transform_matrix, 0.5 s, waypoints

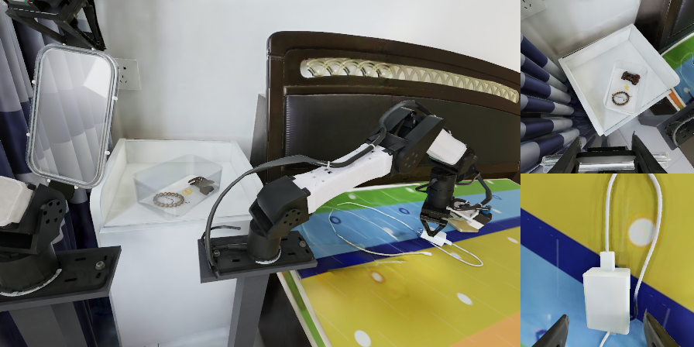R 74 -764 47, -9 -30 -95, -55 81 -20, 65. L 150 109 420, 59 -35 -72, -49 -87 2, 45. Camera -320 -37 440, 84 -30 -45, -27 -95 14
right matrix: -0.831 -0.549 -0.089 0.074 -0.504 0.811 -0.298 -0.764 0.236 -0.203 -0.950 0.047; gripper: 0.065
left matrix: 0.637 -0.491 0.594 0.150 -0.343 -0.871 -0.352 0.109 0.690 0.021 -0.723 0.420; gripper: 0.045

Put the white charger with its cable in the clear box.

right matrix: -0.821 -0.564 -0.085 0.073 -0.516 0.798 -0.313 -0.772 0.245 -0.213 -0.946 0.034
left matrix: 0.608 -0.492 0.624 0.150 -0.343 -0.871 -0.353 0.109 0.716 0.000 -0.698 0.429; gripper: 0.027
